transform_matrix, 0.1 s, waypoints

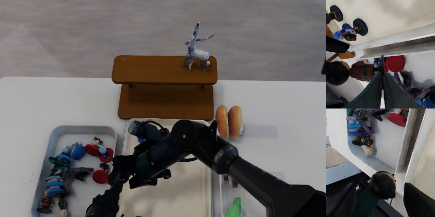R 248 123 151, -20 69 -69, 10 -69 -72, 51. L 209 155 132, 67 3 -74, -66 49 -57, 3. Camera 5 -12 866, 52 7 -85, 6 -100 -4
right matrix: 0.974 0.102 -0.201 0.248 0.215 -0.686 0.695 0.123 -0.067 -0.720 -0.690 0.151; gripper: 0.051
left matrix: -0.347 -0.658 0.668 0.209 -0.873 0.487 0.027 0.155 -0.344 -0.574 -0.743 0.132; gripper: 0.003

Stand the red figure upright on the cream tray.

right matrix: 0.978 0.103 -0.183 0.251 0.203 -0.691 0.694 0.126 -0.055 -0.716 -0.696 0.146; gripper: 0.052
left matrix: -0.348 -0.663 0.663 0.209 -0.871 0.490 0.033 0.156 -0.347 -0.566 -0.748 0.132; gripper: 0.000
